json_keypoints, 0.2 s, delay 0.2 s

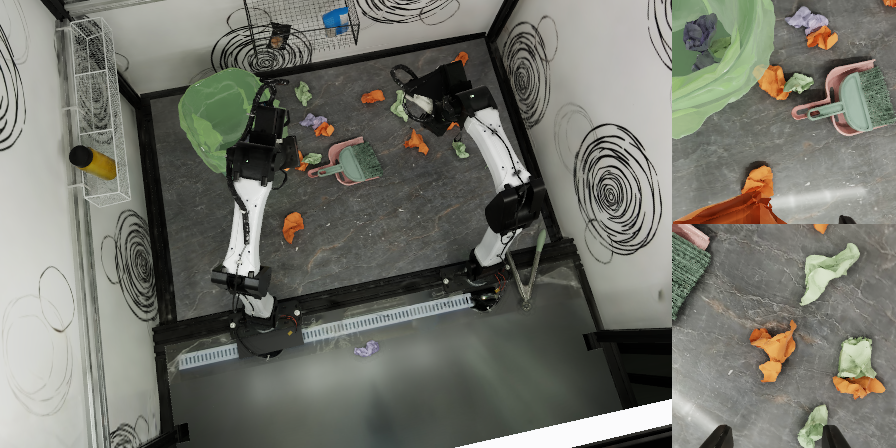R 413 -238 207, 35 13 -93, 65 -74 14, 43. L 344 164 321, 39 -17 -90, -9 -99 14, 54. Camera -103 135 1350, 24 -6 -97, -21 -98 1
{"right": {"points": [371.4, -253.9, 318.2, 392.6, -214.7, 202.3, 433.8, -261.7, 211.2]}, "left": {"points": [297.5, 184.6, 429.6, 341.0, 127.8, 326.4, 347.9, 200.8, 315.7]}}

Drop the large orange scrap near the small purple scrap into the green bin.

{"right": {"points": [371.7, -254.0, 318.0, 392.4, -214.6, 202.1, 434.1, -262.2, 211.0]}, "left": {"points": [382.4, 256.8, 434.3, 456.5, 230.3, 342.2, 454.5, 263.2, 337.2]}}
